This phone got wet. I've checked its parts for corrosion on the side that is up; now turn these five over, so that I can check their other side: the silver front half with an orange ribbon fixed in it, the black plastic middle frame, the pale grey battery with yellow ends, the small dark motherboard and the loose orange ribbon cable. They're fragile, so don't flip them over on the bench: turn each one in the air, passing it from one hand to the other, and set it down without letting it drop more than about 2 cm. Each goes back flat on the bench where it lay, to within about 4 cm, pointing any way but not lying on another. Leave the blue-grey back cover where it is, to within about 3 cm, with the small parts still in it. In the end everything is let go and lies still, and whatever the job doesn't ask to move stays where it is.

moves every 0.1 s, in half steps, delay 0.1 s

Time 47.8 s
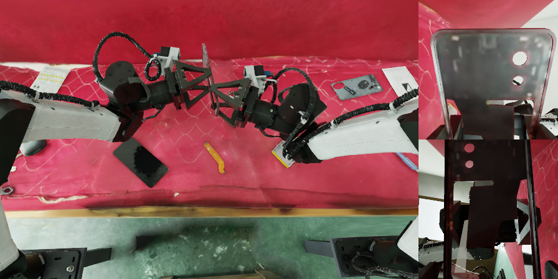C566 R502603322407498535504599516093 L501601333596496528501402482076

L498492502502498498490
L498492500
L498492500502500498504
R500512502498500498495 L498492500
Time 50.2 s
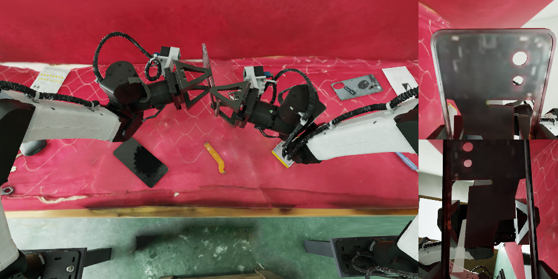C566 R502603322406497535503599517077 L501601333596496528501402482076

R500500500500500500490 L498496500500500498518
L500500498500500500518
L500500500500500500513
hold
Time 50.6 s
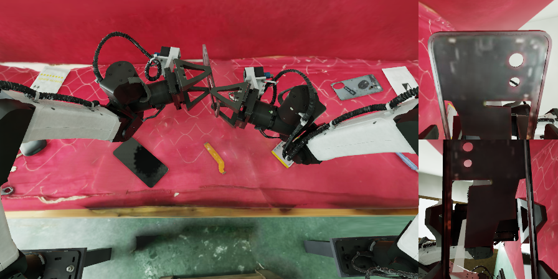C566 R502604322406497535503599516077 L501601333596496528501402482093

R504514503502496486490 L478498486502502498500
R509532504503492470490 L456496472504504499500
R501542504508490453490 L422498449500506500500
R497536508515488442490 L392492436496506501500
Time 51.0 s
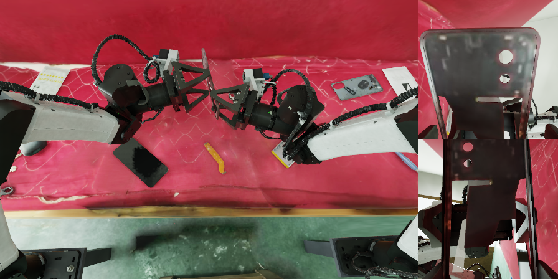C566 R502608322406504534510598516077 L499603331596497528502401483093

R484516511526488434490 L372486420487504504500
R475502514533486429490 L369492401478504508500
R474502512536486423490 L379504381469506513500
R473512505535484419490 L387516370463506516500
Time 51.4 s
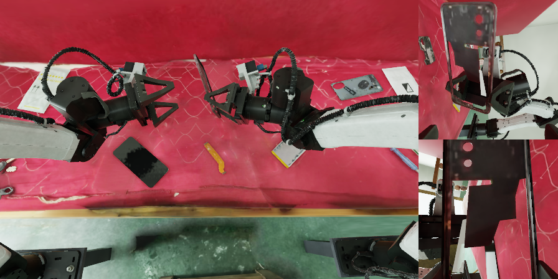C566 R500612325410528532537589525077 L478601320595502531505401490093

R476544500530482412490 L398524366456506517500
R482572499525480405490 L407530363454506518500
R483576503525482403490 L426530381461506515500
R487586502522482398490 L441530396465506514500
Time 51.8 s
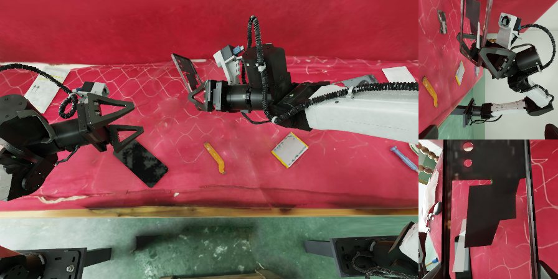C566 R493612328421552533562566543077 L461596302594510532509400503093

R492582497523482396490 L461534422472506511500
R496566497524480399490 L472536440476506508500
R498560500524480403490 L487522471487504504500
R502562500521480406490 L495506493500502502500
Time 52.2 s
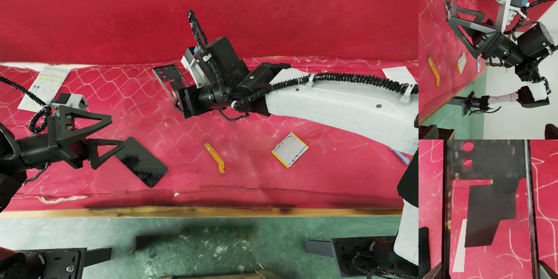C566 R484619330444574537577530556077 L455593294594513533512401507093

R498576502517484418490 L498504498
R494586501513486429490 L499506496
R498602500503490450490 L499506496
R503612496496492467490 L499506496
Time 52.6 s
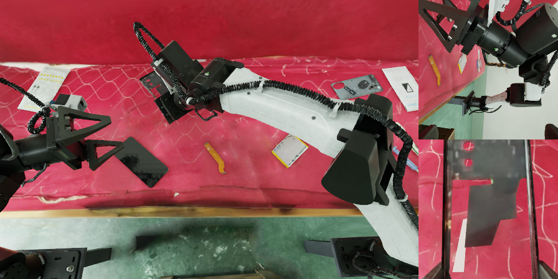C566 R476627333464583543577501563076 L455593294594514533512401508093

R508592499496496479490 L499506496
R499560508500498490490 L499506496
R494538511503498494490 L499506496
R499548508501498492490 L499506496
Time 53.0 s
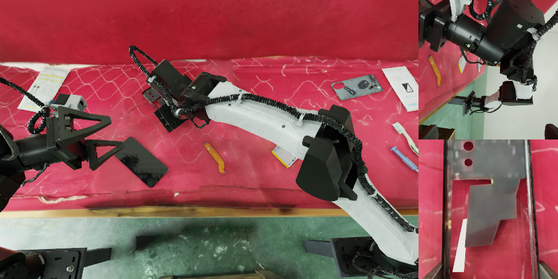C566 R475638333469585542576496565076 L455593294594514533512401507093

R506558503500498490490 L501506496
R510568500498498487490 L501504496
R517566495497498485490 L501506496
R522566492495498481490 L501506496
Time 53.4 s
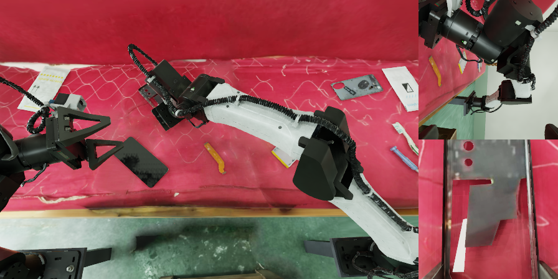C566 R472638335466583544576498564076 L455593294594513532512401506093

R527548487491498482490 L500506498
R527528483491498484490 L500506498
R527528483491498484490 L500506498
R526530480491496484490 L500506498
R526530480491496484490 L500506498
R526530480491496484490 L500506498
R526530480491498484490 L500506498
R526530480491498484490 L500506498
R526530482491498484490 L500504498
R527530483491498484490 L500504498
R527530483491498484490 L500504498
R526530482491496484490 L500504498
R526530480491496484490 L500504500
R526530480491496484490
R526530480491496484490 L500504500
R500500500500500500490 L500500500500500500500
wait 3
R502500500500500500518
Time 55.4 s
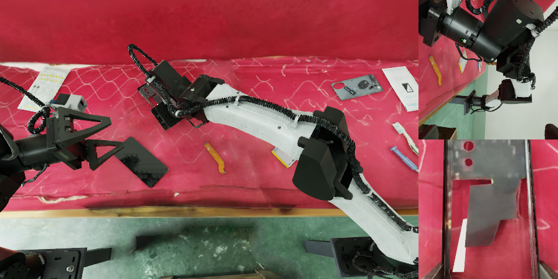C566 R471638335465583544576498564076 L455593294594513532512401506093

R502500500500500500518
R502498498500500500513
R503498496
R507474495
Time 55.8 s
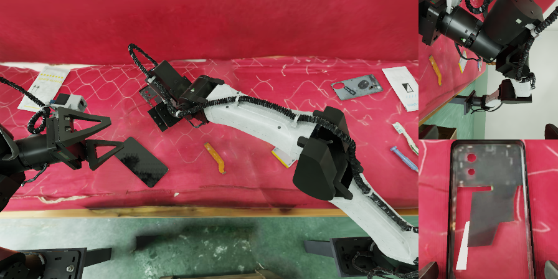C566 R471638336464582545577498564093 L455593294594513532512401506093

R509448494502500502500
R519424485
R528398479500500500500
R535362466496502501500
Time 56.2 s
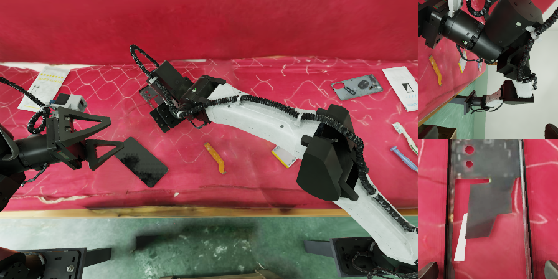C566 R474637334466583544577498564093 L455593294594513532512401506093

R538330456493502505500
R569348419474506495500
R594378385458508486500
R611426366448510474500
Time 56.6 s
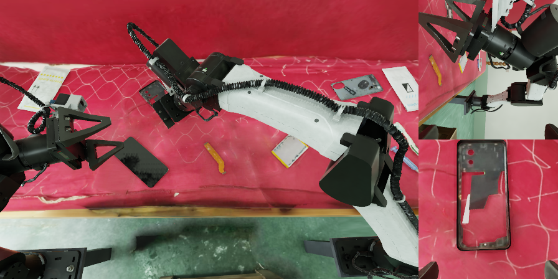C566 R481620328469587539577499564093 L455593294594513532512401506093

R617464356441510467500
R610494363441510465500
R602504370443512467500
R582532395451510467500
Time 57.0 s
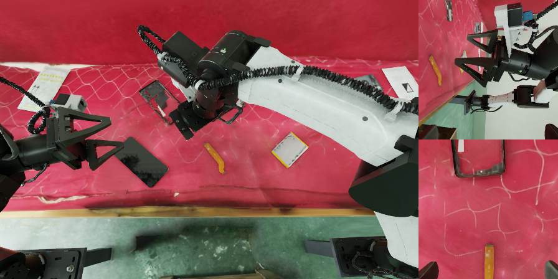C566 R496617312485597517580502560093 L455593294594513532512401506093

R559556419459510470500
R527548452475506481500
R505548474486506489500
R496520491494504497500
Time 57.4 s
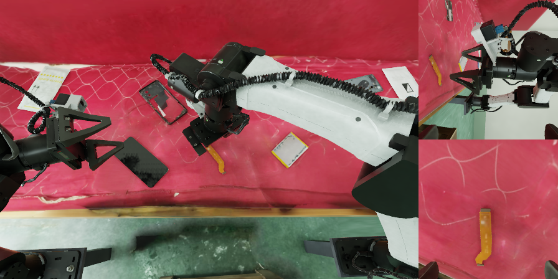C566 R504624303496600503582502558093 L455593294594513532512401506093

R492492501502502500500
R492484501
R492484501
R492484499
R492484499
R492484499
R492484499
R492484499
R492484499
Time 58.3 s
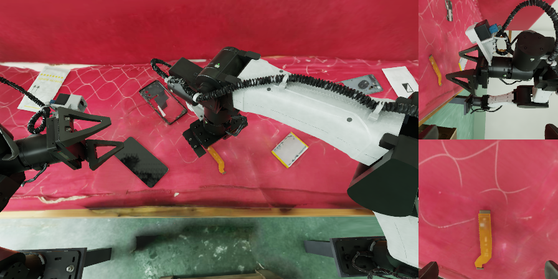C566 R503625303497600502582501557093 L455593294594513532512401506093

R494488499
R501494496
R505498495
R507500495
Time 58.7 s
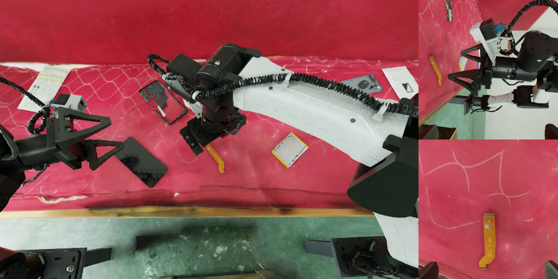C566 R502624303495600503582502557093 L455593294594513532512401506093

R507500495
R507500495
R507500495
R507500495
R505500495
R505500497
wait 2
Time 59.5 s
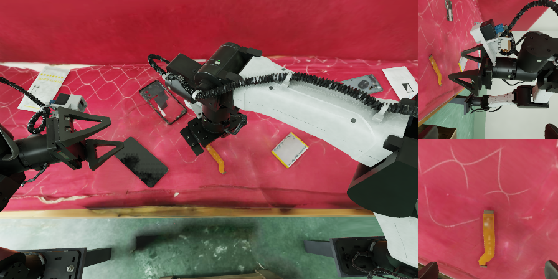C566 R502623303496600503582502557093 L455593294594513532512401506093

hold
R491522504500502500460
R482542511500506500460
R475568514498506498471
